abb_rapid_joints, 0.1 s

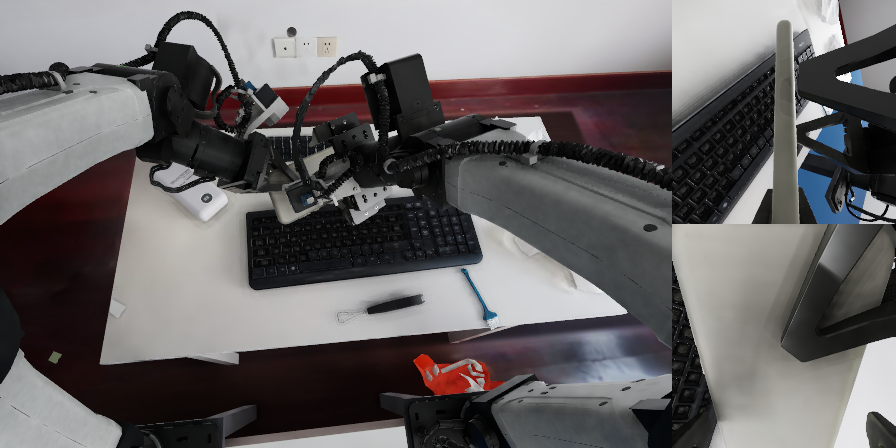R joints 20 92 58 -21 -19 -94, 359 -43 153, 41 49 -77, 73 33 60, 93. L joints -13 110 78 -47 52 6, 341 15 161, -7 -79 -60, -38 -54 75, 11. Camera 72 -9 599, 41 -8 -91, -9 -100 4
T_ROB_R: MoveAbsJ [19.8,91.7,58.3,-20.9,-19.3,-93.9], vmax, fine, tool0;
T_ROB_R: g_MoveTo 93.3;
T_ROB_L: MoveAbsJ [-13.3,109.9,77.8,-47.5,52.0,5.9], vmax, fine, tool0;
T_ROB_L: g_MoveTo 10.9;

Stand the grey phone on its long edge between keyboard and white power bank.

T_ROB_R: MoveAbsJ [19.8,91.3,57.8,-21.7,-18.6,-93.5], vmax, fine, tool0;
T_ROB_R: g_MoveTo 94.0;
T_ROB_L: MoveAbsJ [-13.1,109.5,78.0,-47.3,54.1,7.1], vmax, fine, tool0;
T_ROB_L: g_MoveTo 0.0;
